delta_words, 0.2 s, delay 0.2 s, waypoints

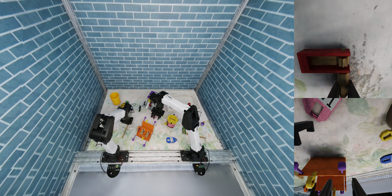R 88 749 409, -14 96 -26, 89 1 -45, 33. L -167 850 415, 4 99 12, 97 -1 -26, 15. Camera 864, 1 76 65, 100 -1 0

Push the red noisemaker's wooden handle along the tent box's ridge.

R right 0 tipaway 0 open 1 L left 2 cw 1 open 15
